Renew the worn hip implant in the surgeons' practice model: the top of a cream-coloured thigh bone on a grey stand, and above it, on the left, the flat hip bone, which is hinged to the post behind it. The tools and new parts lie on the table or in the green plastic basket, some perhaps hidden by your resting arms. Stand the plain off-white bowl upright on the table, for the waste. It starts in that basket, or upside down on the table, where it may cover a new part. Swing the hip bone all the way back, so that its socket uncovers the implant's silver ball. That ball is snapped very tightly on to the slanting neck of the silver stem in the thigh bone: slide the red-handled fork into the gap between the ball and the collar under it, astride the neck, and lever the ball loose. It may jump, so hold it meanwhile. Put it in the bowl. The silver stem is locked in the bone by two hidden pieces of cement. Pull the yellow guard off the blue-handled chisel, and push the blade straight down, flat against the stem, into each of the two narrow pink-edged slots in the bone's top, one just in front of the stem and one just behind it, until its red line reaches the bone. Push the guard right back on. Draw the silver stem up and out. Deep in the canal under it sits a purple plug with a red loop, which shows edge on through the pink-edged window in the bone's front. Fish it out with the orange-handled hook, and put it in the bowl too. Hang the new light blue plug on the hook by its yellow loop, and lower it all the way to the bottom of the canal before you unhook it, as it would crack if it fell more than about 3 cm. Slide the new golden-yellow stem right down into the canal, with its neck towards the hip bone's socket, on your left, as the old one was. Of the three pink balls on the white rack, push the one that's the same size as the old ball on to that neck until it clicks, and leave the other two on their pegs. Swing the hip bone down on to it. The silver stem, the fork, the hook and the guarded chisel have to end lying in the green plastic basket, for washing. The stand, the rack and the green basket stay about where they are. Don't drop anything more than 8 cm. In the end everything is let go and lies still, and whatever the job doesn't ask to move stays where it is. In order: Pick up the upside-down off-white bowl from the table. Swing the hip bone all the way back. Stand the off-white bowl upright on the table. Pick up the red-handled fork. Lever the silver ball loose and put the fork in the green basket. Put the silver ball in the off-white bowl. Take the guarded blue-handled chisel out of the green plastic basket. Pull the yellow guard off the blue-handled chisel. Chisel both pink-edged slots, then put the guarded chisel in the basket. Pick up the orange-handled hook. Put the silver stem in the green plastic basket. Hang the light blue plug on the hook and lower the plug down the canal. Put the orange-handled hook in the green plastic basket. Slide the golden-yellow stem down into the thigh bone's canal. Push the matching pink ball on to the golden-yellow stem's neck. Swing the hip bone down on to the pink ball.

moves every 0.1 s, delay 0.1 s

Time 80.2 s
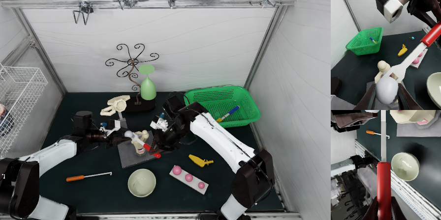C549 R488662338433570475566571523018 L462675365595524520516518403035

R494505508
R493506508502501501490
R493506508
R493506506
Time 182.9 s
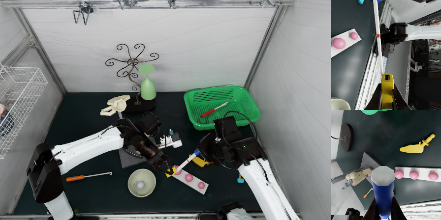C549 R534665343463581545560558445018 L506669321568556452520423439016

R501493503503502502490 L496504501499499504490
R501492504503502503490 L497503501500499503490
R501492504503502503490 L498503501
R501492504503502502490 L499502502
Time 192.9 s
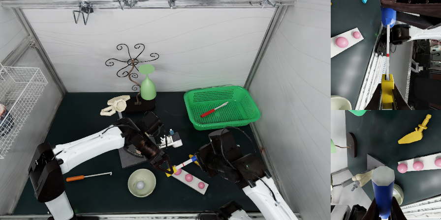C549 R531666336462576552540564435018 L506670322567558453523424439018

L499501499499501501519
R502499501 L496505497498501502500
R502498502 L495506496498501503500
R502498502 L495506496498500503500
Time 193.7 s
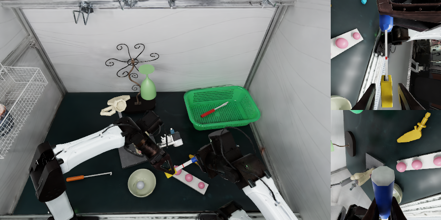C549 R531667335462577551541564435018 L505669321566558453523424439038

R501498501 L477491508497499503500
R500498501 L473482516497496501500
R502500507499501499490 L473481521496490500500
R504502513498501497490 L473483520495485500500
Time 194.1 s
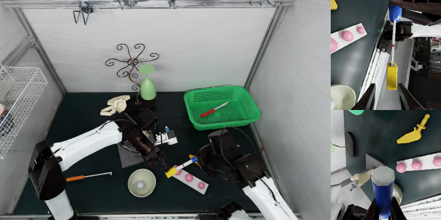C549 R531667336462577551541563435018 L500669325565560453527424441038

R510505526495504496490 L473489511494482501500
R514505535493506495490 L472494504492481502500
R513503534494506496490 L478497502493483502500
R513501534495505498490 L481500504493483502500
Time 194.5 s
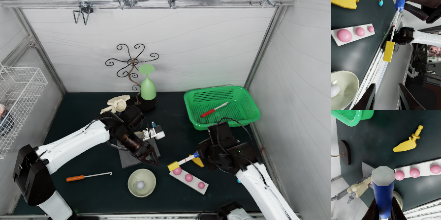C549 R535671345473585545540553425018 L490668328571559461540421452038

R515500535496505499490 L482502505494483503500
R519498539496507499490 L479504504494482504500
R512499530497504499490 L484500505496486503500
R513499529497504500490 L483501505496486503500
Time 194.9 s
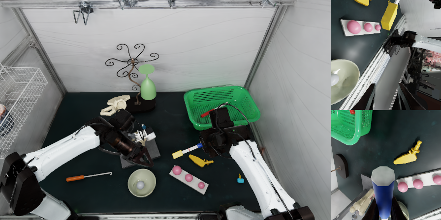C549 R540673355479588542536547419018 L485670328573559466548420463038

R515498531498505501490 L482503506496485503500
R521499538497507501490 L478507504495483504500
R516501529497505501490 L482504504496486503500
R515501529498504501490 L483503505497486503500
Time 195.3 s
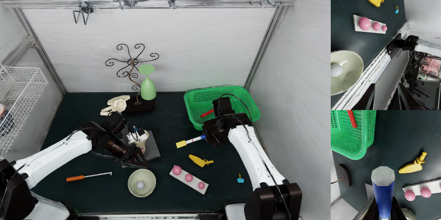C549 R545674366483590539530543415018 L480672328575560472554420474038

R517499531498504501490 L482505505496485504500
R521499538498505501490 L478508504495483505500
R517500529498504501490 L482505504496486504500
R516503526498504501490 L482505505496485504500
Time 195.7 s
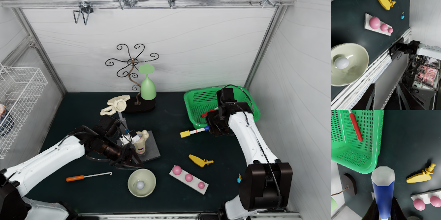C549 R552674378486591539525541412018 L474674328576562479560421486038

R517502528499504502490 L481507505496484504500
R521502536499505502490 L477510504495483505500
R517503527499504502490 L482506503496486504500
R516504526499503502490 L482506504496486504500
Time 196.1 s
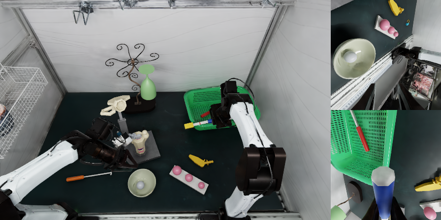C549 R557675387488591539520541411018 L470676328576564485564423496038

R517504528500503502490 L480508503495485504500
R521503537501504501490 L476510503494483505500
R517505528500503502490 L481507503496486504500
R516506528500502502490 L482507502496486505500
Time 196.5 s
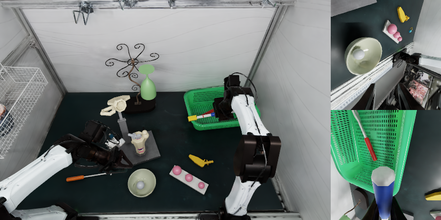C549 R563676399490591541516542411018 L464678329575566492566425509038

R516505530501502501490 L480510501494485505500
R520505537502503501490 L476512501493482506500
R516506527 L480510501494485505500
R516509527501502501490 L481509501494486505500
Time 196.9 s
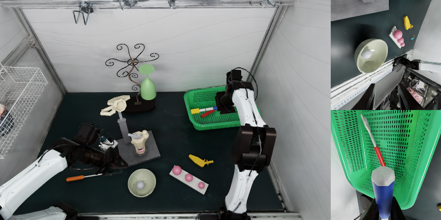C549 R567677410492590544514545411018 L459680329573568498567429521038

R516509530502501501490 L479510501494485505500
R518509538504501501490 L476512501493483506500
R515510529503501501490 L480510499495486505500
R514512529503500501490 L481509499495486505500
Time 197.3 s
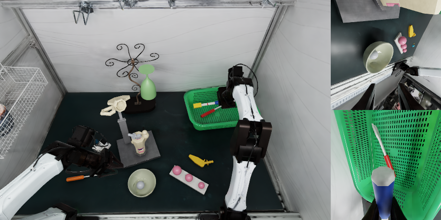C549 R571679420493588547512548413018 L454682330571571504566432532038

R514512533505500500490 L479511500494485505500
R516512542507499500490 L476512501493483505500
R513512531505500500490 L480511500494486505500
R512517530505499500490 L479511499494486505500
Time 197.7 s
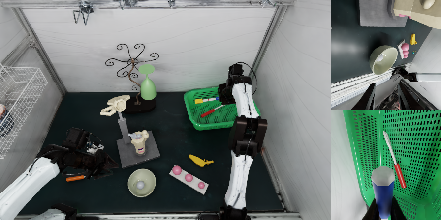C549 R574682431494585552512552416018 L449684331568573509563436543038

R511520532506499499490 L477512499493484505500
R511520536508498499490 L475513499493483506500
R510531529506499500490 L474514499492481506500
R508539519504499500490 L472515499492480506500
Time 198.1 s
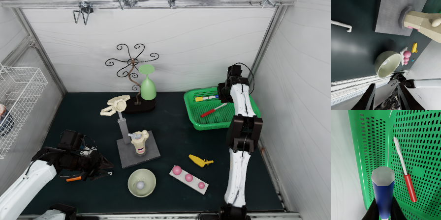C549 R576687438495583555514555418018 L445686331564575514560440553038

R507537513503499500490 L474514499492482506500
R506542508 L472515499491480507500
R506544507502499501490 L469516499490478507500
R505539505 L464519498489475508500
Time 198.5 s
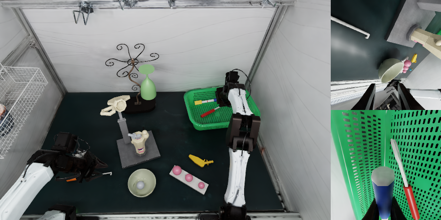C549 R576700440495583556514556418018 L437689333557580520551446567038

R505529505 L463520497488473509500
R506518505502500501490 L463520496488473509500
R505514504 L463520497488473509500
R505512502 L462519497488473509500
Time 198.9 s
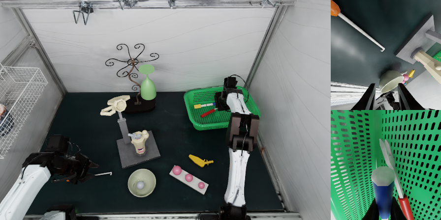C549 R576705441495582557514557419018 L428693333547585525538455581038

R504514500 L462519497488473509500
R504515499 L462520497488473508500
R504515498 L462521496488473508500
R504514498 L464520496488474508500
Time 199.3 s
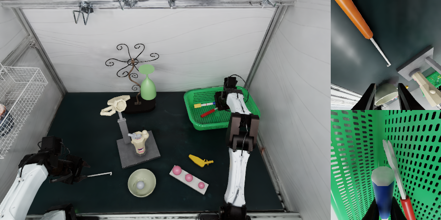C549 R576705441495581558515558420018 L417698334536590526518466592038

R504514498 L467517497490476507500
R504513498 L473514497492480507500
R502510499 L476512496493483506500
R500504499 L480511496493485505500
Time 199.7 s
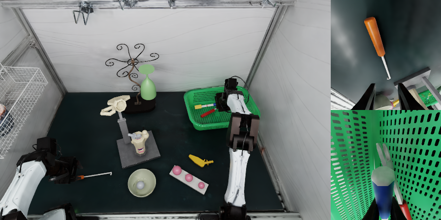C549 R578708441495582557514557419018 L409702335526593525501474597038

R498499501 L481511495494486505500
R498497501 L484509496495487505500
R499497501 L485508496495488504500
R499497501 L487507495495490503500
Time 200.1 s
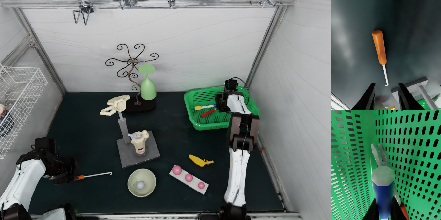C549 R578709441494582556514557419018 L405703335522595523492478597038

R499497500 L487508494495491503500
R499497500 L487506495496491504500
R499497500 L488506495496491504500
R500497500 L490505495497492503500
